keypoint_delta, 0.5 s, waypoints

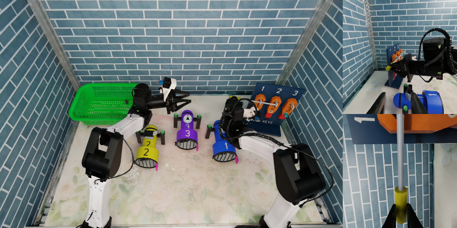R 282 669 619, 32 18 93, -4 98 -17, 16. L 64 601 566, 99 -8 8, 8 0 -100, 33. Camera 886, 0 78 63, 100 0 0

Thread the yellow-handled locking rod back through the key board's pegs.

R514500498499516497501484503 L500501500500499505500499496
